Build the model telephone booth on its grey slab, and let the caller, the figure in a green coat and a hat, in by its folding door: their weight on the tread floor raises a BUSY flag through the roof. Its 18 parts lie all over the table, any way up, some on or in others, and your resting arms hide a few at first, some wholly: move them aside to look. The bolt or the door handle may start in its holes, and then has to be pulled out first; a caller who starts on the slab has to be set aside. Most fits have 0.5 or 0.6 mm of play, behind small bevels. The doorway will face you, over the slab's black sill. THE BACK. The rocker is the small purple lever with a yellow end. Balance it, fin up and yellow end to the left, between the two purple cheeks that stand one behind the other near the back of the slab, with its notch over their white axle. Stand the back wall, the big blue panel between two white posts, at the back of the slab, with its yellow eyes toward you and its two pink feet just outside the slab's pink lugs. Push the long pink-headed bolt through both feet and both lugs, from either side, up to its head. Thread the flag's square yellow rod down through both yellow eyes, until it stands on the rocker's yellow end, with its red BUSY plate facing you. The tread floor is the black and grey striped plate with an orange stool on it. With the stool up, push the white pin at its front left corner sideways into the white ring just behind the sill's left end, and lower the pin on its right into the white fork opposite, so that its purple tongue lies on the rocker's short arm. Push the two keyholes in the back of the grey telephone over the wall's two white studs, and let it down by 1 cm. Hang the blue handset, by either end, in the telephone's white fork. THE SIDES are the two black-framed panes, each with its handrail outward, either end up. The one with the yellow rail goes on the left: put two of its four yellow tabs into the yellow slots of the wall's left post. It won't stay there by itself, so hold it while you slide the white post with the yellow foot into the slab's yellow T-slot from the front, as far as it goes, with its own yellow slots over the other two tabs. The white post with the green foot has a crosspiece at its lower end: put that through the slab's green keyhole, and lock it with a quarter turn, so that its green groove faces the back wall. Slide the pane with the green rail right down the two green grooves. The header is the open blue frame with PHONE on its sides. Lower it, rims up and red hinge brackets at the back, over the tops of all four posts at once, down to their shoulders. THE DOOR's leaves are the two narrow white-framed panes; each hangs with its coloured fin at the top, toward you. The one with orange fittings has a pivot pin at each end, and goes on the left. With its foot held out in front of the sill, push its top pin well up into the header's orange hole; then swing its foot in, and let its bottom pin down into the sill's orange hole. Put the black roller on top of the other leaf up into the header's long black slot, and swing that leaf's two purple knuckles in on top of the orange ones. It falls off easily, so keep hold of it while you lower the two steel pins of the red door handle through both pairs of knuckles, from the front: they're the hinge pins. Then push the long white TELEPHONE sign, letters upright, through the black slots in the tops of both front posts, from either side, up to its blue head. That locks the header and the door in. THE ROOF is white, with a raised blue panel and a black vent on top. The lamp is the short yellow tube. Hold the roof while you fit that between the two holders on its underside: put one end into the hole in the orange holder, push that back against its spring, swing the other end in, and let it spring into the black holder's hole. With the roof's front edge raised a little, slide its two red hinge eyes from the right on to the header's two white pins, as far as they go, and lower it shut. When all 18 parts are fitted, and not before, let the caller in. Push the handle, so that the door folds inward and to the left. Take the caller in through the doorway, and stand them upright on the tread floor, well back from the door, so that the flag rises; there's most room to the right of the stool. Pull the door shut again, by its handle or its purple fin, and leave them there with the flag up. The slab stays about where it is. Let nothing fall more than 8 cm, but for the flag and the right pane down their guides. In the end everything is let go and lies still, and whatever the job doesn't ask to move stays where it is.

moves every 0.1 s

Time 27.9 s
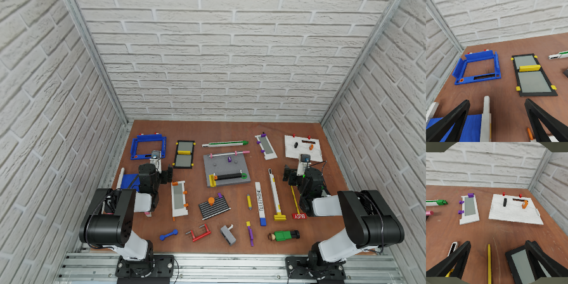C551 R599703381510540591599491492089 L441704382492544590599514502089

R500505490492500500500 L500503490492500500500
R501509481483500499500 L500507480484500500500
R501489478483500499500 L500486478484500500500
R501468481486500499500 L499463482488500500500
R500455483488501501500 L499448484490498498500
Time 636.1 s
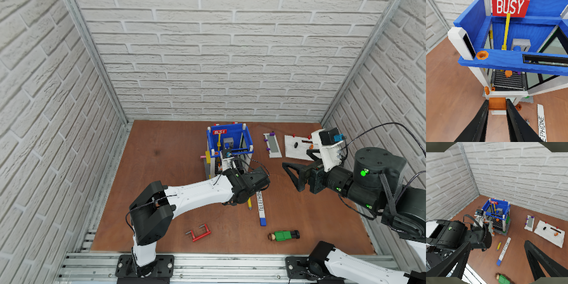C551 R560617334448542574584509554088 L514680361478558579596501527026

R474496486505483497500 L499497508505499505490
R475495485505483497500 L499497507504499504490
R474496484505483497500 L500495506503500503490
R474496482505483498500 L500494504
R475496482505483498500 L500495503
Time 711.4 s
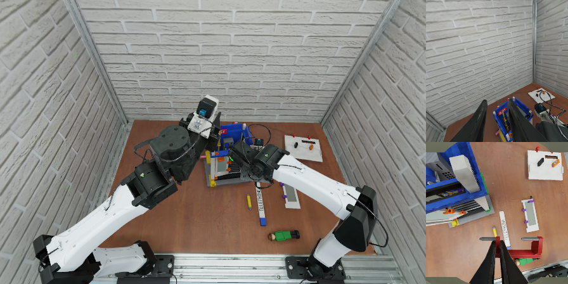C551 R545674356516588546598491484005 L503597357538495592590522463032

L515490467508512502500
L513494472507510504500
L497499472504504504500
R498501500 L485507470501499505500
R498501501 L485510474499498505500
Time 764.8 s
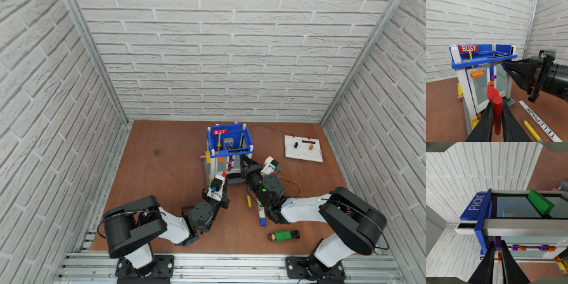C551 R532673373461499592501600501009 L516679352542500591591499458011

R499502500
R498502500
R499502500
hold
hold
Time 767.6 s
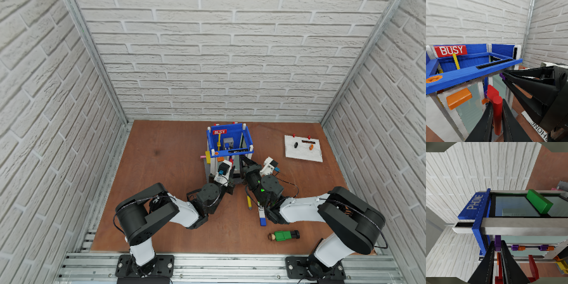C551 R531673373462500592501600501009 L523679366547501588588499453011

L502497501
L501498500
hold
hold
hold
hold
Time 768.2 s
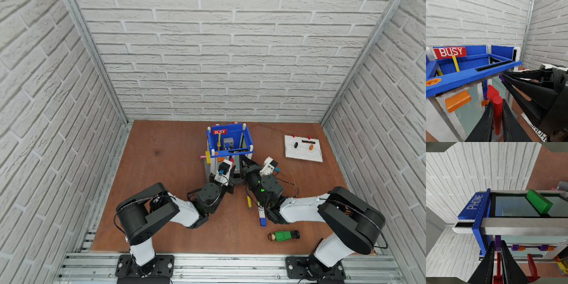C551 R531673373462500592501600501009 L523679366548501588588499452011

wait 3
L500500501
L499500502
L499500503
L499501503
L499501503
L499501503
L499501503
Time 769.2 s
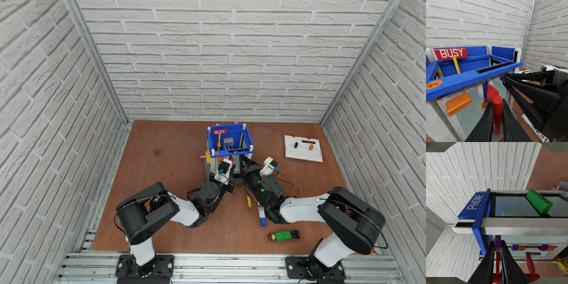C551 R531673373462500592501600501009 L523678367547500588588499453011

L499501504
L499502504
L499502504
L499503503
L500502503
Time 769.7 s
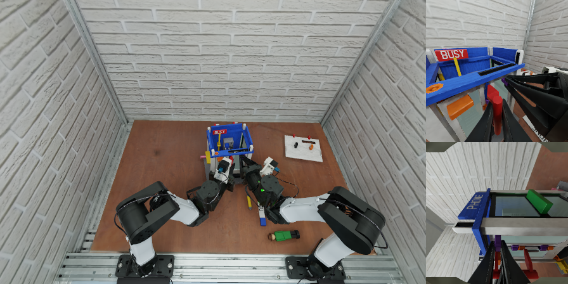C551 R531673373462500592501600501009 L523678368547500588588499453011

L499503503
L499503504
L499503504
L499503504
L499503502
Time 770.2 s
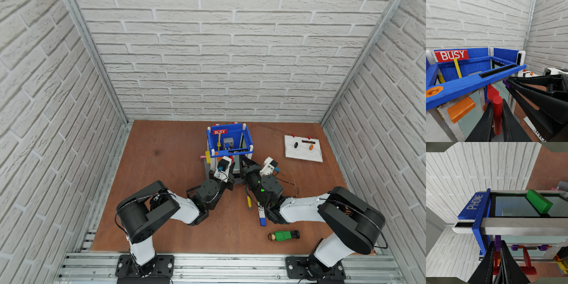C551 R531673373462500592501600501009 L523677369547499588588498453011

L499504502
L500504501
L500504501
L500503501
L499503501
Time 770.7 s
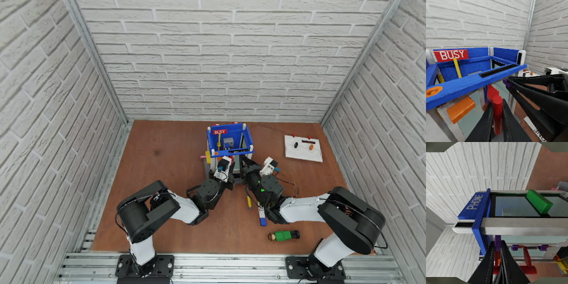C551 R531673373462500592501600501009 L523678369548499588588499452011

L499503501
L499503501
L499503500
L499502500
L499502500
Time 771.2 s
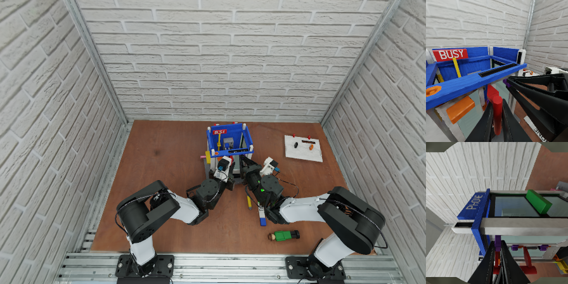C551 R531673373462500592501600500009 L523678369548500588588499452011

hold
hold
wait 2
L501500499
L502501498
L502501498
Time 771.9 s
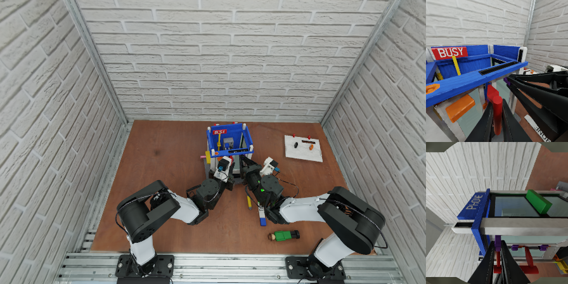C551 R531673373462500592501600500009 L523679370548501588588499452011

L502500499
L501499499
hold
L501498499
L500498499
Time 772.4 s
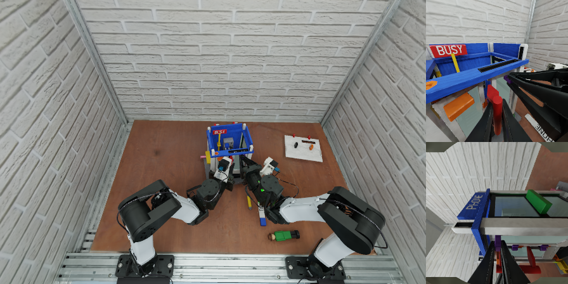C551 R531673373462500592501600500009 L523680370548502588588500452011

hold
L500499499
hold
hold
L500500499
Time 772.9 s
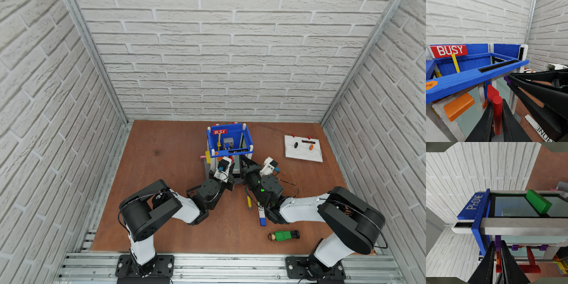C551 R531673373462500592501600500009 L523680370548501588588499452011

L500501499
hold
L500502499
L500503499
L500504499
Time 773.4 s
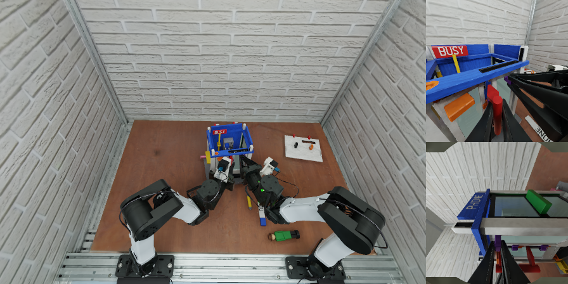C551 R531673373462500592501600500009 L523680370547500588588499453011

L500505499
L500505499
L500506499
L500507499
L499507499
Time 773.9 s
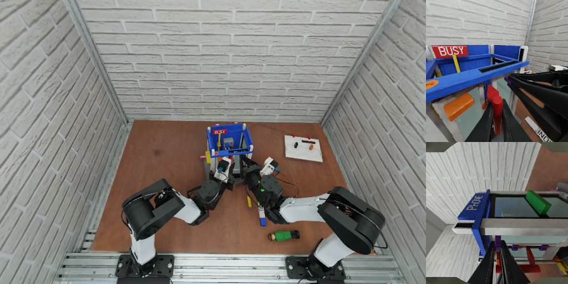C551 R531673373463500593501600500009 L523680370547499588588498453011

L499507499
L499507499
L499506499
L499506499
L500505499
L500504499
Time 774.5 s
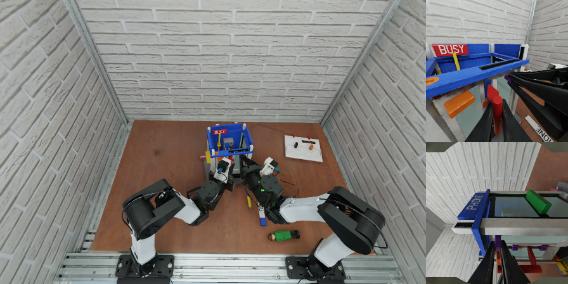C551 R531673373462500593501600500009 L523681370547499588588499453011

L500504500
L500503500
L500503500
L500502500
hold
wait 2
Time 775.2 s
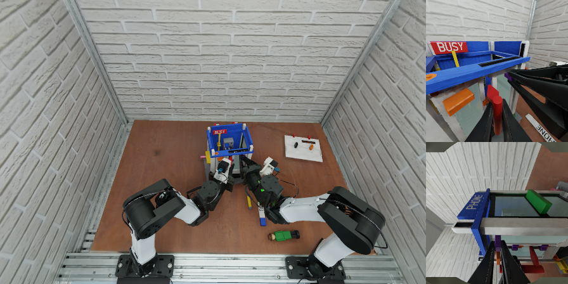C551 R531673373462500592501600500009 L522682370547501588588499453011

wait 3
R501500500500502500492 L500499500501501500491
R501500500 L500499501
R500499500 L500499501501503500491
R500500501500503500492 L501498500501504500491
R499500501500503500492 L501499500501505500491
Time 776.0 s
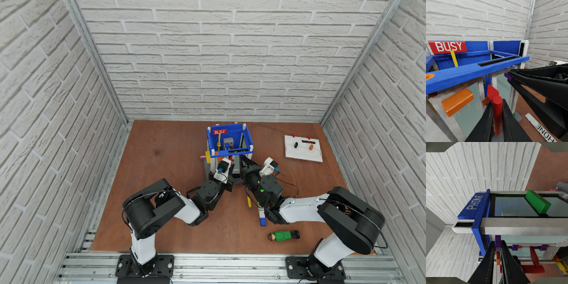C551 R531673373463500593501600500009 L522682370548501588588499452011

R499500501500503500492 L500498500501504500491
L501498500501505500491
R500499500500503500492 L501498499501505500491
R499499500 L501497499501505500491
L500497499501504500491
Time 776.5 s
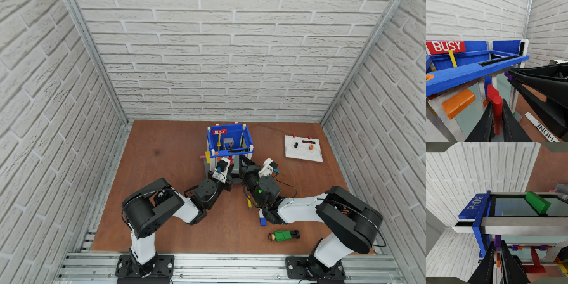C551 R531673373466500594501600500009 L522682370551501586586500449011

R499500501500502500492 L501497500501504500491
R499500500500502500492 L501497499501505500491
R499500500500503500492 L500497499501505500491
L501497499501505500491
R499500500 L501496499501505500491
